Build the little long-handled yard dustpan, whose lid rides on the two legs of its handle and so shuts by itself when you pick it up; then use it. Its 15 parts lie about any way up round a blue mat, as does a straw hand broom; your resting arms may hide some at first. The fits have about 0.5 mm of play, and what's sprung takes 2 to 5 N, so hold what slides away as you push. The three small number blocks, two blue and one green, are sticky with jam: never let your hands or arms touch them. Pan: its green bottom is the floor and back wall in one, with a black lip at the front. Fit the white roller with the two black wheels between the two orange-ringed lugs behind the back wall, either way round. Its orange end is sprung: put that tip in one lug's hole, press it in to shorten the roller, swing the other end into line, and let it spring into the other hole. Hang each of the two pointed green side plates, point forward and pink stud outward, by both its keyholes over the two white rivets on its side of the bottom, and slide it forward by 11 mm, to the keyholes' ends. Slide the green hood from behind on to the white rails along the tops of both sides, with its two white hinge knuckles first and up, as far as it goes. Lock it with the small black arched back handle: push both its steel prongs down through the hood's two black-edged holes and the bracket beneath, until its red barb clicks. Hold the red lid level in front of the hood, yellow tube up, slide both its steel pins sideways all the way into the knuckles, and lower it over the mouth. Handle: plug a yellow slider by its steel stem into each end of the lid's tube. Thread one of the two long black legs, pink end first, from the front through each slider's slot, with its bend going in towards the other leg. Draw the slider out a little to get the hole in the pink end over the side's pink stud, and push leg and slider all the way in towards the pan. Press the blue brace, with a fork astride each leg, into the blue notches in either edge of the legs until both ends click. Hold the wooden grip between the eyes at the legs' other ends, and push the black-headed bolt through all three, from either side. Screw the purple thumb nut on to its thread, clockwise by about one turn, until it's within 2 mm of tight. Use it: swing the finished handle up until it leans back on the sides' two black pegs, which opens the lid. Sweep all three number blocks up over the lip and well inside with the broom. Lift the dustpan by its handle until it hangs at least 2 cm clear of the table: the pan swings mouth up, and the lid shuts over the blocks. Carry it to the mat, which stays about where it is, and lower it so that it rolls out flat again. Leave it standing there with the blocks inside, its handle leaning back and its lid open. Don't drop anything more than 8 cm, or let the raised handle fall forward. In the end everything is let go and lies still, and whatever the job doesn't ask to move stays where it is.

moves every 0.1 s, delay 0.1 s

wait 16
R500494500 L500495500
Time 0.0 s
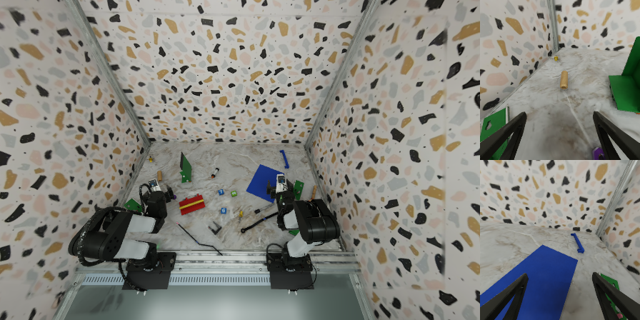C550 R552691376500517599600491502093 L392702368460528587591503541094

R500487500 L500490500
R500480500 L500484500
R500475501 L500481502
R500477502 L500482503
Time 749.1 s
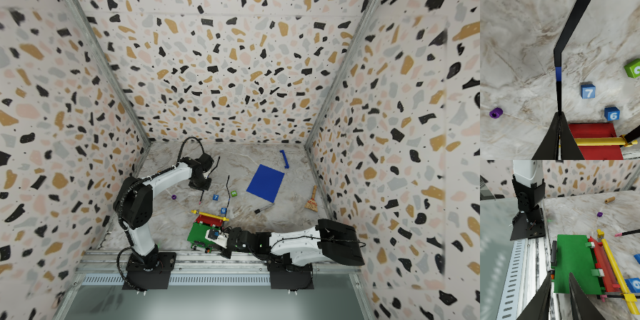C550 R473693292414549515519505598025 L456706365508598519598497478004

R494482502502506519500 L493500490494499503497
R497487500502505517500 L493500490494499504497
R499490501501505515500 L493500491494499504497
R498485502501505515500 L493500491494499504497
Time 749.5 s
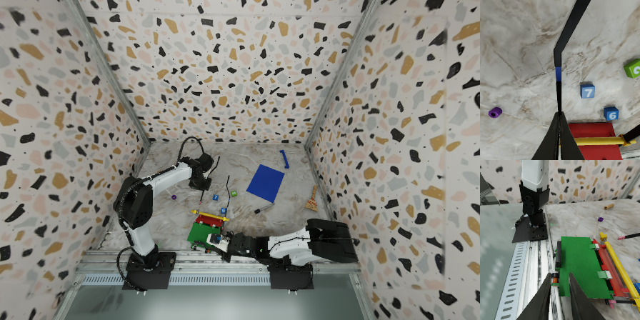C550 R472695289410541516518503598025 L456706365508598518598496479004

R498483503500505515500 L493500491494499504497
R499483503500505514500 L493500491494499504497
R501486503500505513500 L493500491494499504497
R501487503500505512500 L494501491495499503497
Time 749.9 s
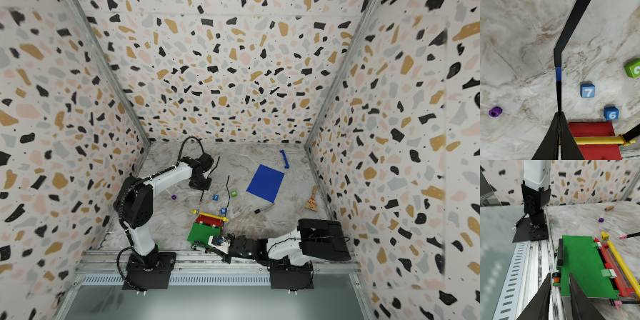C550 R472697288408537516518503598025 L456705364507598517598496480004

R501486503500505511500 L494501491496500503497
R500482504500505511500 L495501493497500502497
R499480505500505511500 L496501495497500502497
R500482505499505510500 L496501496
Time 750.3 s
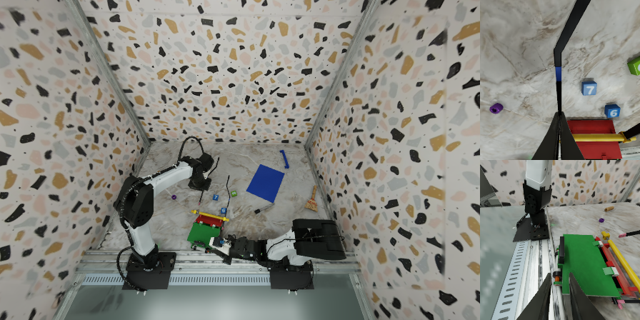C550 R473698288408535516518503598025 L455705363506599515598497480004

R501484505499505509500 L497500496
R501486505499505508500 L497500497
R501486505499505508500 L498500497
R501486505499505508500 L498500497
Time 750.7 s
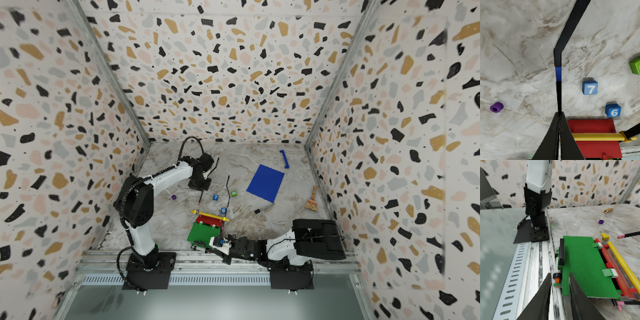C550 R473697288407533516518503598025 L454705363505599514598498480004

R501486505499505508500 L498501497
R501486505499505508500 L498501497
R501486505499505508500 L498501497
R500487504500504507500 L498500497
R499488503500503506500 L498500497
R498490502500502505500 L498500497
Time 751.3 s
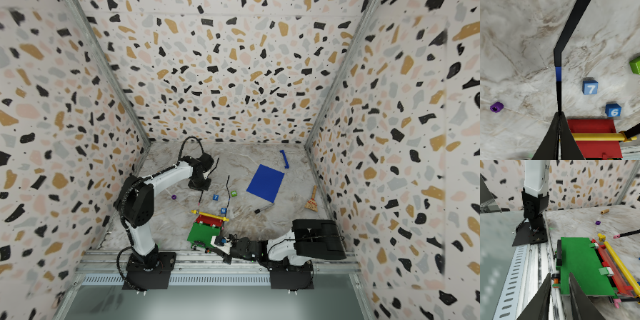C550 R473696289407531518521504598025 L454705363505599514598498480004

R499492501500501504500 L498500497
R499493500 L498500498
R499495500 L498500498
R499495500 L498500498
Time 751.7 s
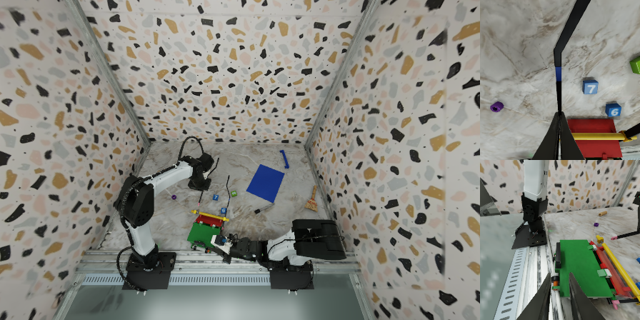C550 R473695289406529520522505597025 L454705363505599514598498480004

R499495500 L498500498
R500496500 L498500498
R500496500 L499500498
R500496500
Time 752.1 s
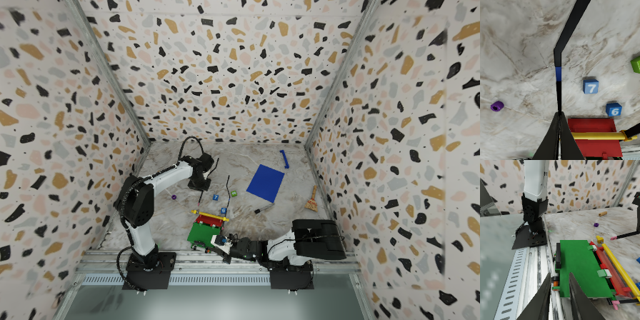C550 R473695289406529520522505597025 L454705362505599513598498480004

R499496500
R499495500
R499496500
R499497500
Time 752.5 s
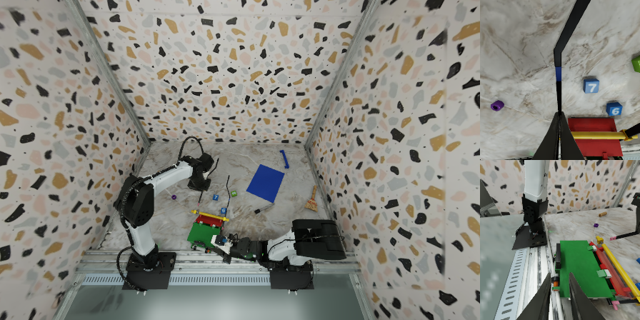C550 R473694289406528520522505597025 L454705362504599513598498480004

R499497500
R499497500
R500497500
R500497500
R499497500
R500497500
R499497500
R499497500
R500497500
R494499501
R488500501
R483500502
R478494503501500504500
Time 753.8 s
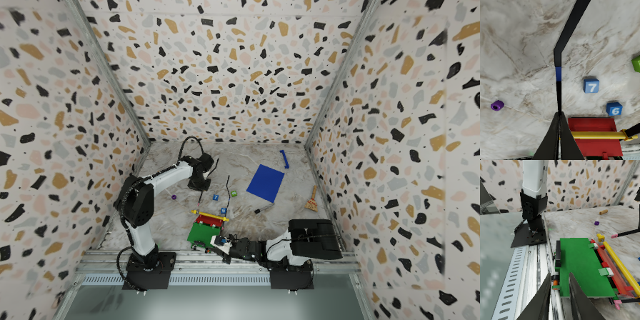C550 R472696289407530520522505597025 L454705362504599513598498480004

R476489503501500506500
R478490504501500505500
R480490504501500505500
R485490503501500504500
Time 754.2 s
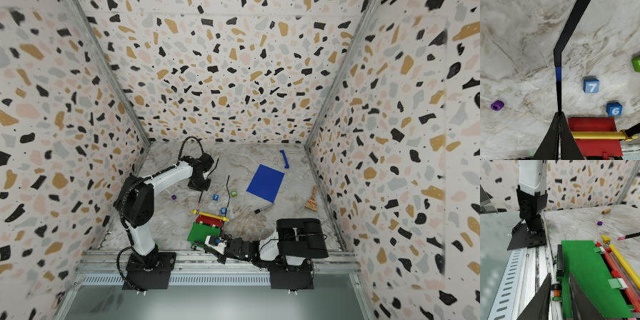C550 R467698290407531520522505597025 L454705362504599513598498480004

R487491502501499504500
R487492503501499503500
R486494503501499503500
R485494504501500503500
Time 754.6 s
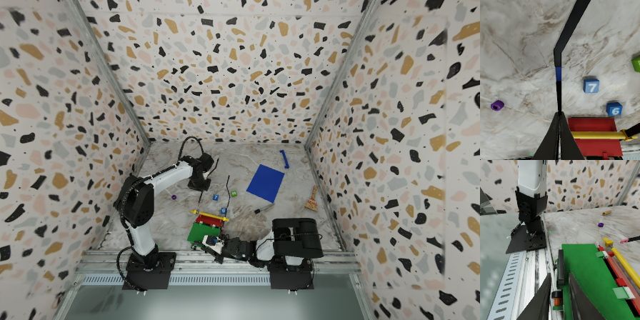C550 R464698290407530520522505597025 L454705362504599513598498480004

R486494503501500503500
R489492503501499503500
R491491502501499504500
R493491502501499503500
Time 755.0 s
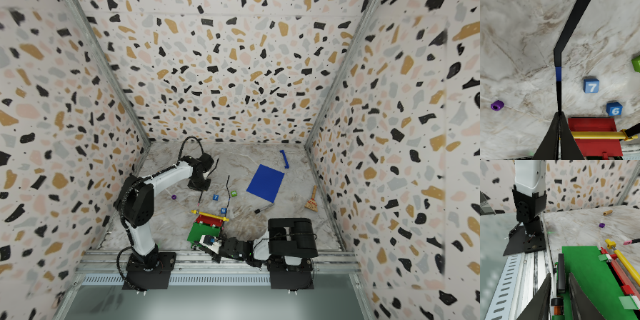C550 R462699291407530520523505597025 L454705362504599513598498480004

R493492502501499503500
R493492502501499503500
R494492501501499503500
R494492501501499503500
R494492501501499503500
R494492501
R494493501
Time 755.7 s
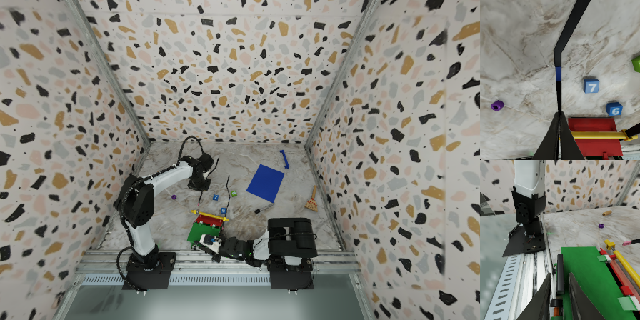C550 R462699291407529520523505597025 L454705362504599513598498480004

R494494501
R495495501
R495495501
R495494501
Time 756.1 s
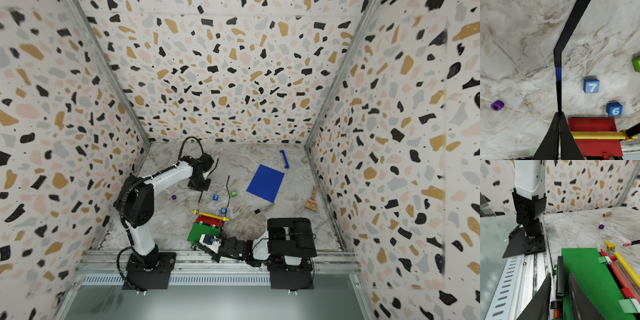C550 R461698291406528520523505597025 L454705362504599513598498480004

R496494501
R496495501
R496495501
R496495501
R496495500
R496495501
R496495500
R496495500
R496495501
R496495501
R496495500
R496495501
R496495501
R496495500
R496495500
R496495501
R496495501
R496495500
R496495500
R496495500
R496495501
R496495500
R496495500
R497496501
R497496501
R497497500
R497497500
R497497500
R497497500
R497497500
R498497500
R499498500
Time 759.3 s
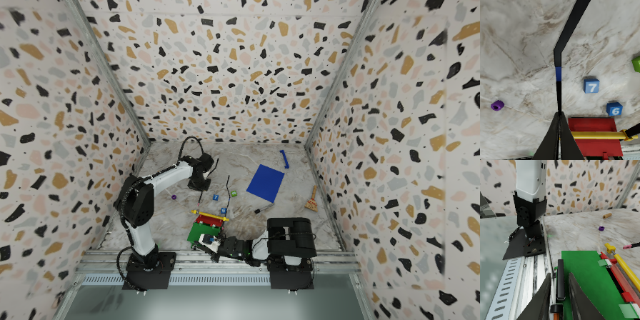C550 R460697291406527520522505597025 L454705362504599513598498480004

hold
hold
R500499501500500500475
R500499501500500500475
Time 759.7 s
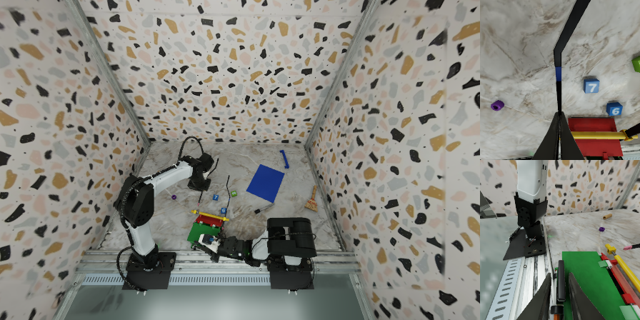C550 R460697291406527520522504597017 L454705362504599513598498480004

R500500501500500500492
R500500500499500500492
R500500500499500500492
hold
L499501496
L498502493499501498497
L497503490
L496503488498501497497
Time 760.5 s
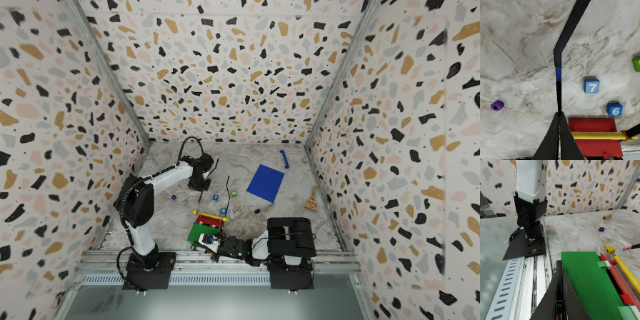C550 R460697291406527520522504598009 L453706362504599512598499480004

L498500489499501496497
L499497491501501496497
L500496492501501496497
L500497492501501496497
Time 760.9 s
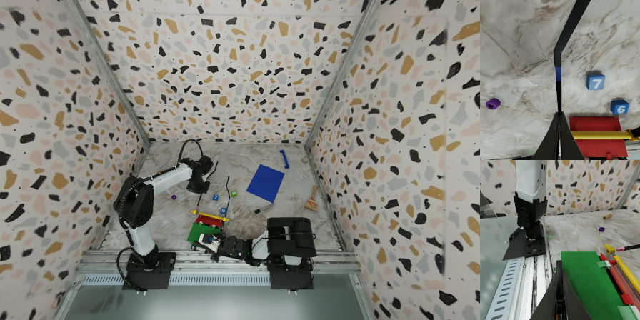C550 R460697291406527520522504598009 L452708359504599510598498480004

L500497493501500497497
L500497493501500497497
L500497493501500497497
L501497494501501497497
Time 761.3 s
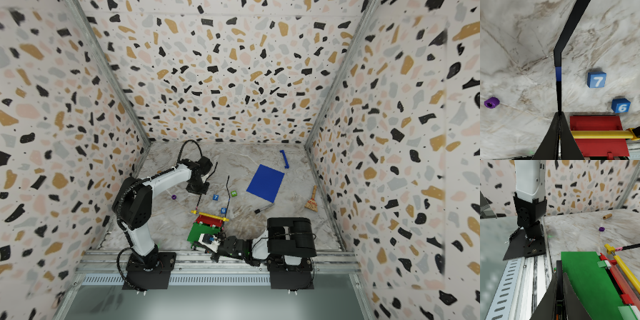C550 R460697291406527520522505597009 L452708358504599510598498480004

L501497495501501497497
L501496496501500497497
L501496496501500497497
L501496495501500497497
L501496495501500497497
L501496495501500497497
L501496495501501497497
L501496495501501497497
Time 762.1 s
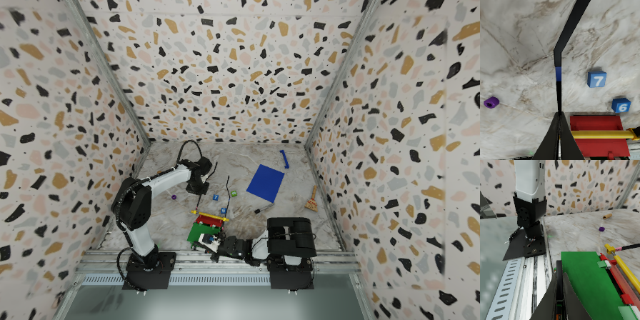C550 R460697291406527520522505597009 L452708358505599511598498480004

L501497496
L502498498
L501499497
L501499497
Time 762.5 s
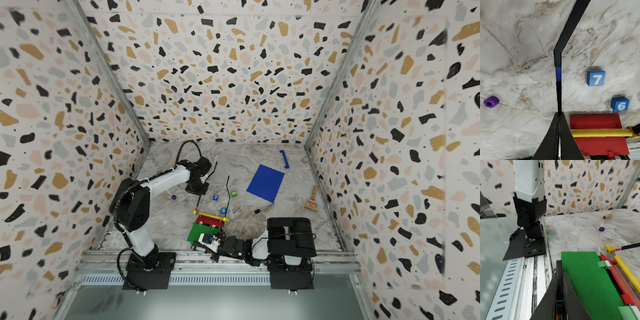C550 R460697291406527520522505597009 L452708357505599511598497480004

L501499497
L501499497
L501499497
L501498498
L501498499
hold
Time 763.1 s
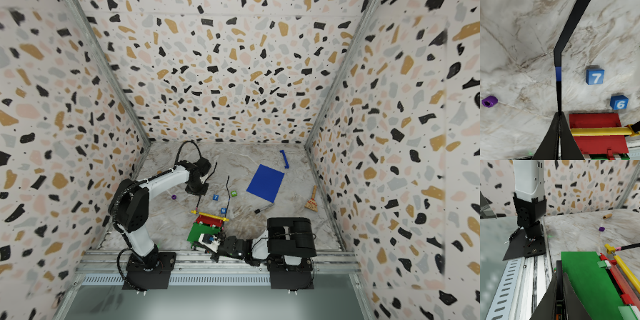C550 R460697291406527520522505597009 L452707357507599511598496480004

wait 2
L500499498
L500497497499500500497
L500498498
L499500499
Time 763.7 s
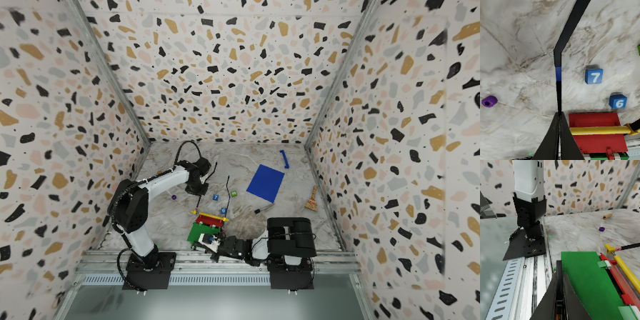C550 R460697291406527520522505597009 L452707356507599512598495480004

L500501499
L502501499
L502500498
L502499498
L500498499
L499498499
L499498498
L499499497
L499500496
L498500495
L498501495
L499502495
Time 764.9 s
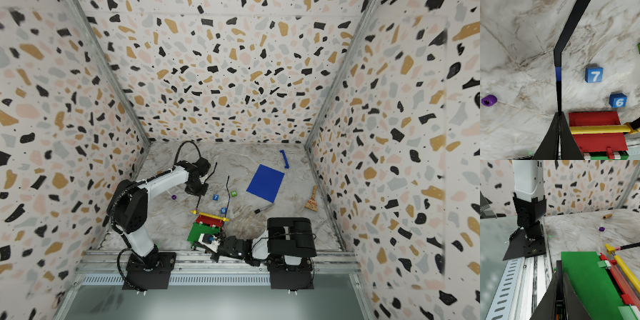C550 R460697291406527520522505597009 L452707356507599511598495480004

L499502495
L500502495
L500501496
L500502495
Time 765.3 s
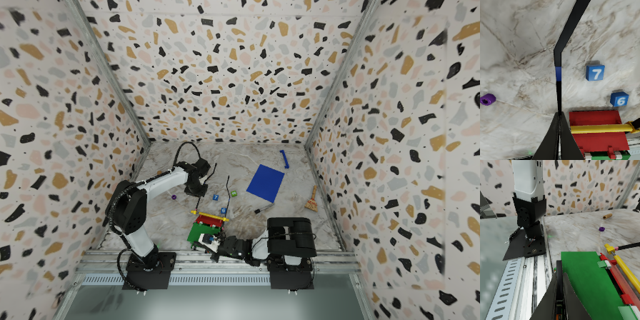C550 R460697291406527520522505597009 L452707355508599511598495480004

L500502496
L500502496
L500501496
L500501496
